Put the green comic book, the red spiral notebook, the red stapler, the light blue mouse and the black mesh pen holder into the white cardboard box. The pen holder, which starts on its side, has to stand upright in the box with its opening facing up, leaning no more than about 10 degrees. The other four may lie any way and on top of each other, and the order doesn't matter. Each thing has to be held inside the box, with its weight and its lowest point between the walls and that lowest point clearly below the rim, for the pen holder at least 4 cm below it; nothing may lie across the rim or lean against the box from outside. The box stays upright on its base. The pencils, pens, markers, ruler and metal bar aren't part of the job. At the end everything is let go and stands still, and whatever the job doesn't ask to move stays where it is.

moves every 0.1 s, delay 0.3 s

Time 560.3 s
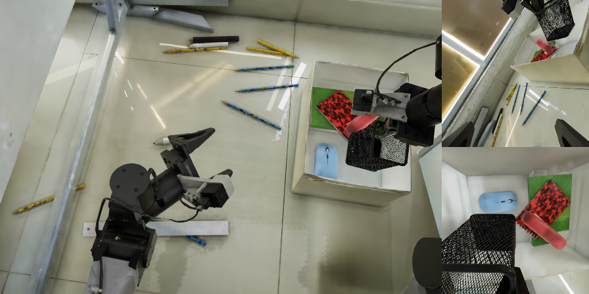C568 R582657322488598514523489597004 L500649309576517563534572440091

R503552513496497493497
R500546512498497495497
R499541508497497497497
R499536505497498497497
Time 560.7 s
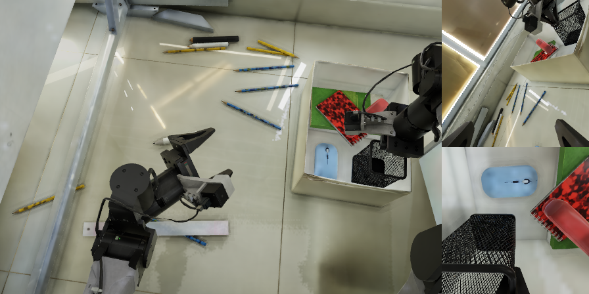C568 R586673320498600501520500598004 L500649309576517563534572440091

R499527506497498497497
R499522506497498497497
R499517506498498497497
R499518506497498498497
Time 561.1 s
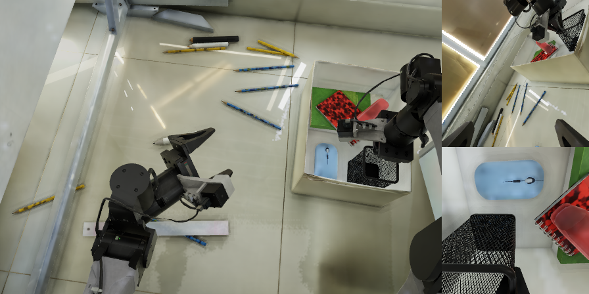C568 R586680320499600500519501598004 L500649309576517563534572440091

R499517505497498498497
R499516503497498498497
R500510503
R500503501
